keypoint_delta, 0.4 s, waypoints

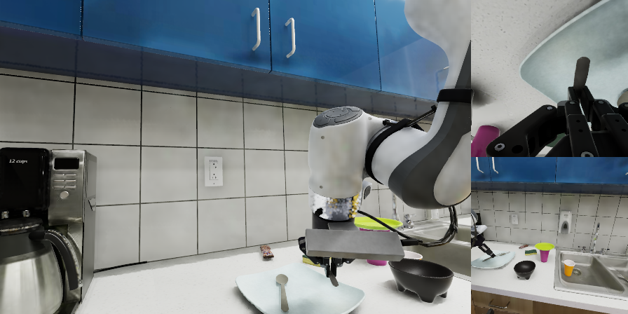R 201 204 522, 12 87 48, -99 5 15, 11. Camera 417, 0 -8 100, 100 2 0

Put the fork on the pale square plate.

R465526516482501505503498502
